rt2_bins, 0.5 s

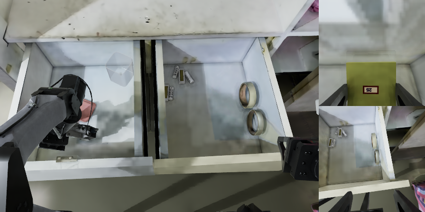R 168 -292 292, 65 -7 -76, -8 -100 2, 65. L 265 318 65, -3 59 -81, -100 -3 2, 71. Camera 53 1 728, 42 -3 -91, -2 -100 2

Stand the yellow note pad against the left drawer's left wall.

0 128 128 128 128 128 128 72 126 137 117 129 127 127 169
